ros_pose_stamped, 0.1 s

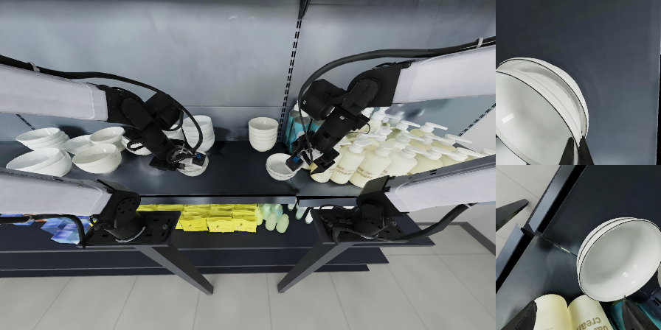R 161 -177 103, 24 17 -96, 76 58 29, 72. L 190 228 67, 31 -9 -95, -92 21 -32, 2. Camera -169 8 394, 74 -2 -67, -2 -100 1
right_pose: {position: {x: 0.1605, y: -0.1765, z: 0.1029}, orientation: {x: 0.436, y: 0.888, z: 0.132, w: 0.068}}
right_gripper: {position: 0.0717}
left_pose: {position: {x: 0.1898, y: 0.2282, z: 0.0674}, orientation: {x: -0.614, y: 0.772, z: -0.133, w: 0.095}}
left_gripper: {position: 0.0024}

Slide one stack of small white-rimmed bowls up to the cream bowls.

right_pose: {position: {x: 0.1621, y: -0.1749, z: 0.0965}, orientation: {x: 0.437, y: 0.887, z: 0.130, w: 0.069}}
right_gripper: {position: 0.0720}
left_pose: {position: {x: 0.1890, y: 0.2290, z: 0.0657}, orientation: {x: -0.618, y: 0.770, z: -0.126, w: 0.097}}
left_gripper: {position: 0.0442}
